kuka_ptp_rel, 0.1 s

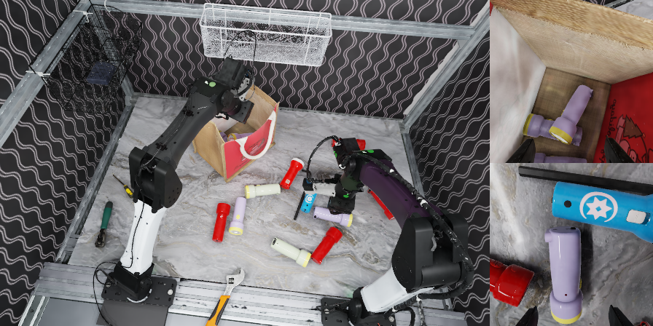R joints 13 97 72 -64 0 -67, 294 -239 93, 0 0 -100, 98 -18 0, 57. L joints -23 130 136 -60 0 1, 528 83 211, 54 -22 -81, -40 -92 -1, 56. Camera -85 20 884, 53 4 -85, 11 -99 2

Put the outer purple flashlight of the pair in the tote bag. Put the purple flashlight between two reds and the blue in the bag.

R: PTP_REL {A1 -0.01, A2 -0.02, A3 -0.13, A4 0.04, A5 0.00, A6 -0.02}
R: GRIP(57.9)
L: PTP_REL {A1 -0.62, A2 -1.04, A3 0.73, A4 -2.64, A5 -0.15, A6 -1.72}
L: GRIP(57.3)
